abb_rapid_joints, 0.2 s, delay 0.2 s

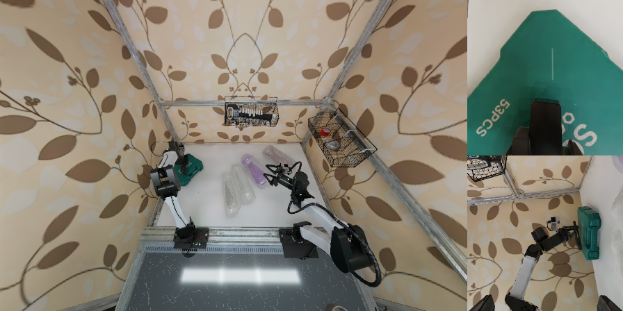R joints 11 62 25 33 -41 93, 301 -136 245, 61 79 -5, -11 2 -99, 78. L joints 18 120 96 -43 5 11, 478 443 87, 40 3 -92, 9 -100 1, 36. Camera -112 46 906, 62 2 -78, 1 -100 -2
T_ROB_R: MoveAbsJ [10.9,62.0,25.1,32.9,-41.0,93.0], vmax, fine, tool0;
T_ROB_R: g_MoveTo 78.5;
T_ROB_L: MoveAbsJ [17.6,120.5,96.3,-42.8,5.2,11.2], vmax, fine, tool0;
T_ROB_L: g_MoveTo 36.4;

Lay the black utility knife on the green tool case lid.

T_ROB_R: g_MoveTo 79.5;
T_ROB_L: MoveAbsJ [18.1,121.3,94.2,-41.9,5.1,11.8], vmax, fine, tool0;
T_ROB_L: g_MoveTo 0.0;
